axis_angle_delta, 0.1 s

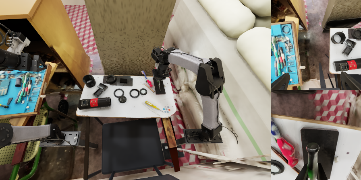R 373 -185 50, 1 1 -100, 7 -100 -1, 16. L 274 451 313, 47 0 -88, -3 -100 -2, 92. Camera -88 -1 727, 49 -2 -87, -2 -100 2

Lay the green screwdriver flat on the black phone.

right position: -0.1 0.5 -1.3; rotation: 0.41 0.47 -0.78 0.4; gripper: 1.3
left position: 0.0 0.0 0.0
